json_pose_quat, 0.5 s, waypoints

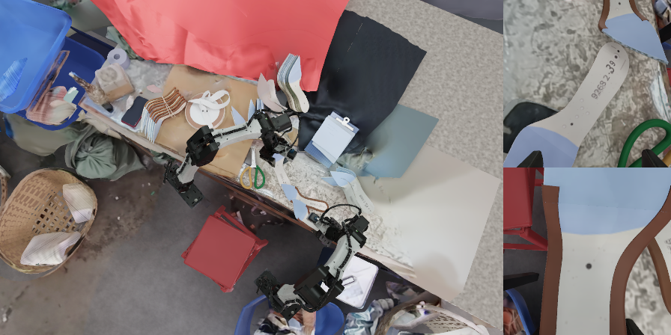R 308 -215 69, -13 51 -85, 98 21 -3, 45. L 376 103 112, -6 -54 -84, -96 -19 19, 66. Camera 75 -70 1344, 15 17 -97, 74 -67 0
{"right": {"position": [0.308, -0.215, 0.069], "rotation": [0.218, -0.609, -0.746, -0.161], "gripper": 0.045}, "left": {"position": [0.376, 0.103, 0.112], "rotation": [0.242, 0.758, -0.587, 0.150], "gripper": 0.066}}

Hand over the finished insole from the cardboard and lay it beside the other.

{"right": {"position": [0.304, -0.215, 0.072], "rotation": [0.216, -0.600, -0.753, -0.161], "gripper": 0.000}, "left": {"position": [0.369, 0.090, 0.079], "rotation": [0.182, 0.652, -0.729, 0.104], "gripper": 0.067}}
